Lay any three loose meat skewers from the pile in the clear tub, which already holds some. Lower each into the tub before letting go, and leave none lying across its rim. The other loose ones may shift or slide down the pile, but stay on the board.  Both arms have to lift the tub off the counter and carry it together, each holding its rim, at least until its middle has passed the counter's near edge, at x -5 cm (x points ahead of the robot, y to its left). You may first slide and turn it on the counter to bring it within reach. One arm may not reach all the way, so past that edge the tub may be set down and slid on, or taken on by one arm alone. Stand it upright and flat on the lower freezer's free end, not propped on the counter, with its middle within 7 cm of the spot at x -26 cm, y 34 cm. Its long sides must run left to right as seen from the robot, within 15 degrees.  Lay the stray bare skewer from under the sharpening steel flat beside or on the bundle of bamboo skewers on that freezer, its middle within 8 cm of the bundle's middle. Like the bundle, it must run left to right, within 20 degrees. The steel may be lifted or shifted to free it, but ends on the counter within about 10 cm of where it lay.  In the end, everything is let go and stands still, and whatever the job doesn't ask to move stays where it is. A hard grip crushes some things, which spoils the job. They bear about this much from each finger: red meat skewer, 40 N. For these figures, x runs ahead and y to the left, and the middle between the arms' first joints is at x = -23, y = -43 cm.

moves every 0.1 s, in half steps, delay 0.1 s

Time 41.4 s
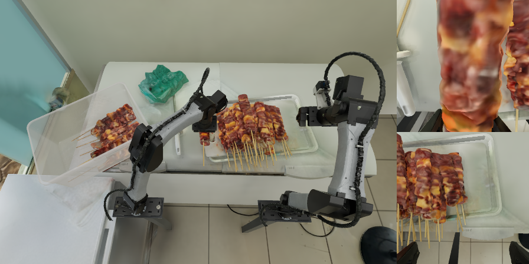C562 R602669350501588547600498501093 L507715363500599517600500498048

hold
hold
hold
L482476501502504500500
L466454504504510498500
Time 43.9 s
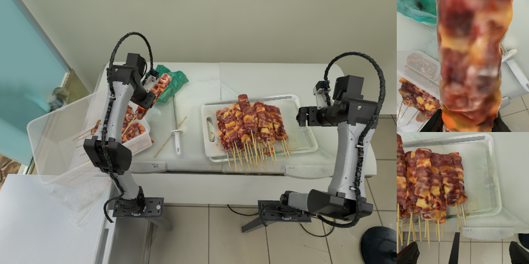C562 R602669350501588547600498501093 L444684378501596528587513452048

L451454516522526501500
L451454516522528503500
L441454517522530503500
L453456518522524501500
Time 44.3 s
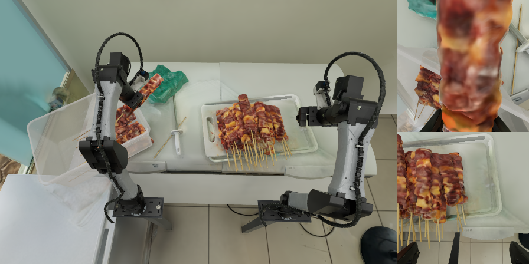C562 R602669350501588547600498501093 L432684379500596529582516445048

L453458516522526503500
L451462514520528503500
L439464513520530505500
L451464514518524503500
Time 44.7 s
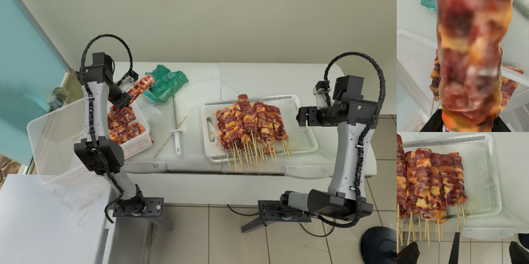C562 R602669350501588547600498501093 L420682379499595531576521439048

L453468512518526505500
L451474510516528505500
L440478507514530505500
L451478510514522503500
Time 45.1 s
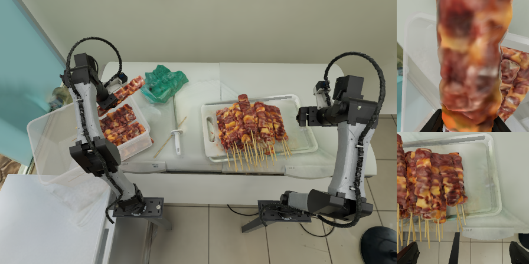C562 R602669350501588547600498501093 L409681378497594534570526433048

L454480508512528505500
L454482502512534505500
L446482497512538507500
L438490491510544508500
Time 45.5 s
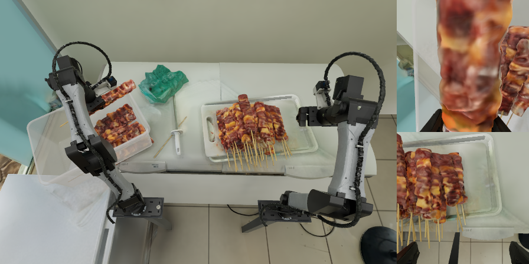C562 R602669350501588547600498501093 L397681376495594534562530427048

L446498491507552512500
L456516494504540502500
L460532496498524492500
L462546498495508484500
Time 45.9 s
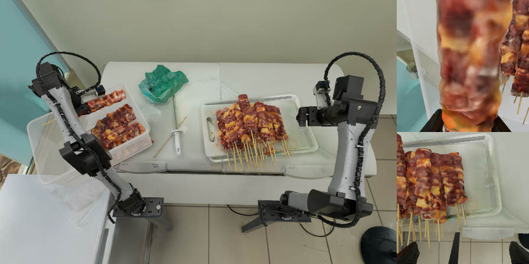C562 R602669350501588547600498501093 L384684372495594533548531418048

L476562505491504480500
L494568510491504478500
L505568514491504476500
L513550515495504478500
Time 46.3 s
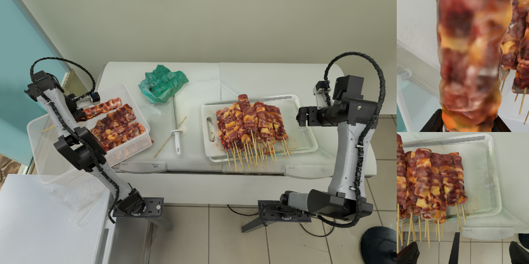C562 R602669350501588547600498501093 L378695370501597523549520415048

L513558515493502478500
L515564517491500476500
L515576517489500473500
L517558515493500476500
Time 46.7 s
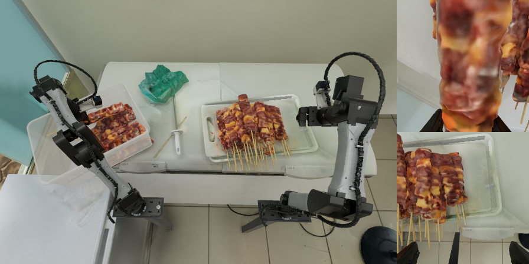C562 R602669350501588547600498501093 L377706371507599515550510414048

L519558513497500480500
L519550513501500482500
L519552513501500484500
L517552515503500484500
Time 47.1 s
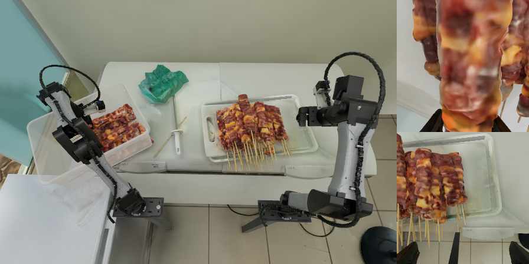C562 R602669350501588547600498501093 L376717372512599509550501414048

L517538513503500486500
L519528513505500486500
L519522513507500488500
L522522511507500488500
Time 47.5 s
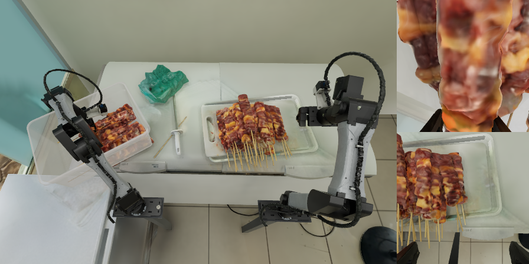C562 R602669350501588547600498501093 L376724372514599507550499414048

L522522509507500486500
L522516511507500488500
L520514511507500488500
L522516509507500488500
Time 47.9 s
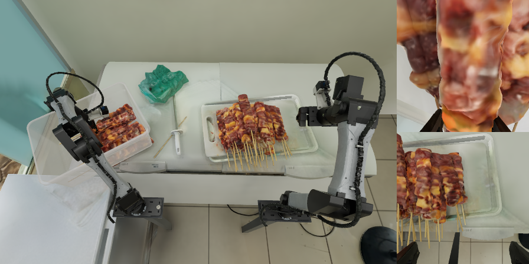C562 R602669350501588547600498501093 L376728372514599507550499414048

L522514509507500486500
L522510509505500486500
L522502511507500488500
L522500509505500486500
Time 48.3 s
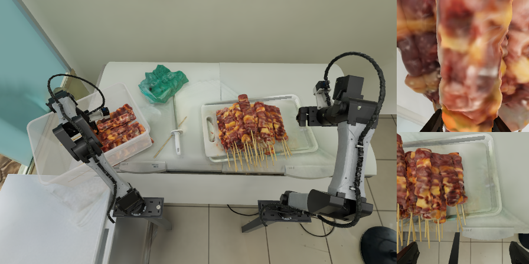C562 R602669350501588547600498501093 L376730372513599507550500413048

L522498507505500486500
L522498507505500486500
L522498507505500486500
L520498505505500488500
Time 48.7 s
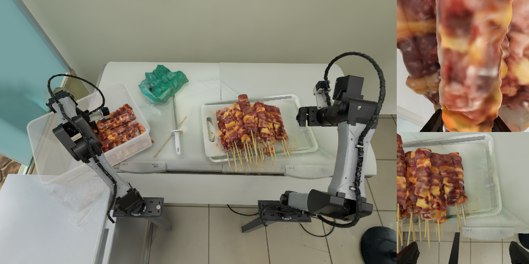C562 R602669350501588547600498501093 L377730373515599508550500413048

L516496503502500490500
L512496501500500494500
L508498498
L504498498
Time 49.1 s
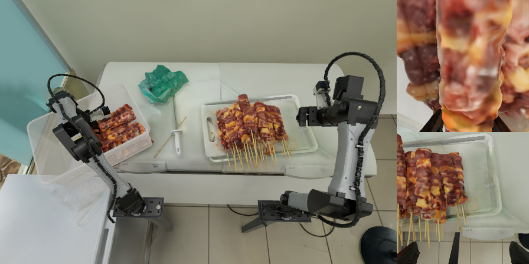C562 R602669350501588547600498501093 L379730373519598510550499414048

hold
hold
hold
L500498500500500502523
L500498500500500502523
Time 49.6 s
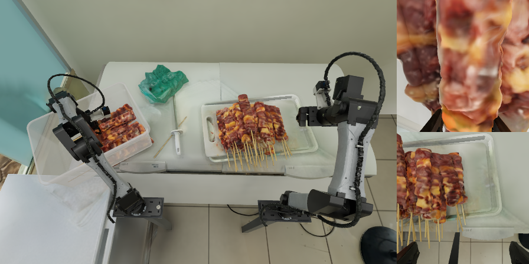C562 R602669350501588547600498501093 L379730373520598510550498414052

L498498500500500502514
hold
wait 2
L498470500
L498442500
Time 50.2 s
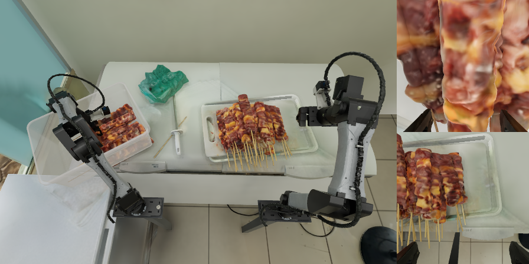C562 R602669350501588547600498501093 L379730373520598510550498414070

L502398492506500504500
L511372480510500506500
L526356461516500507500
L534338456524500511500
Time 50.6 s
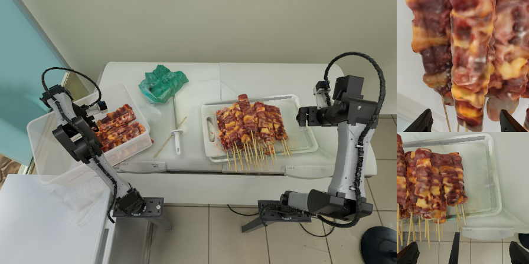C562 R602669350501588547600498501093 L379718373518598512550502414070

L550340458529504513500
L562354461531510511500
L575398473522498503500
L583438488512486497500
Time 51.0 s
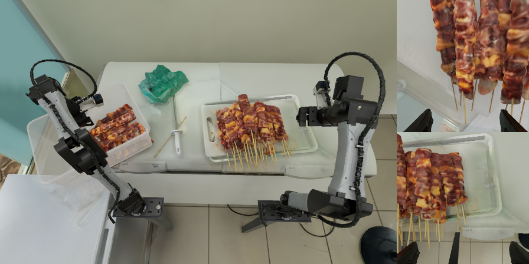C562 R602669350501588547600498501093 L385692367510596528549520415070

L590472502505470488500
L592486506501456484500
L558490507503460488500
L552486506504460492500
